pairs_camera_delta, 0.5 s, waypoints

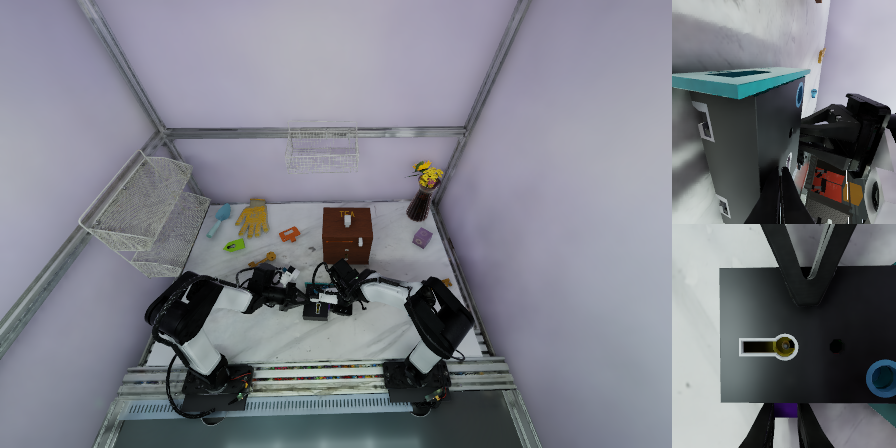R -12 294 877, -43 55 71, 5 -77 63, 16. L -101 271 877, 91 24 33, 41 -59 -70, 1. Camera 904, 0 -63 -78

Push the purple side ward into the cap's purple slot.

R: position x=-10 y=-5 z=-2 rotation rx=+1.1 ry=-1.1 rz=+0.9 grip=-7 | L: position x=-11 y=+23 z=+15 rotation rx=-4.3 ry=-5.0 rz=+1.6 grip=+1
